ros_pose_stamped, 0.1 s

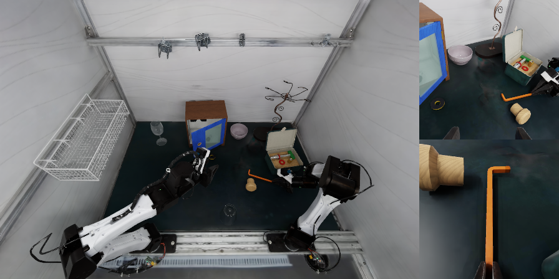R 291 -306 14, 28 81 -52, 95 -32 2, 6. L 243 49 273, 70 -65 -29, -64 -76 14, 50. Camera -130 65 883, 64 -1 -77, -1 -100 1
right_pose: {position: {x: 0.2910, y: -0.3057, z: 0.0138}, orientation: {x: -0.703, y: -0.513, z: -0.406, w: 0.279}}
right_gripper: {position: 0.0061}
left_pose: {position: {x: 0.2430, y: 0.0492, z: 0.2731}, orientation: {x: 0.768, y: -0.235, z: 0.537, w: 0.258}}
left_gripper: {position: 0.0495}

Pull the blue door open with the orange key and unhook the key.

right_pose: {position: {x: 0.2892, y: -0.3059, z: 0.0110}, orientation: {x: -0.708, y: -0.512, z: -0.396, w: 0.282}}
right_gripper: {position: 0.0000}
left_pose: {position: {x: 0.2047, y: 0.0831, z: 0.2863}, orientation: {x: 0.670, y: -0.352, z: 0.558, w: 0.340}}
left_gripper: {position: 0.0498}
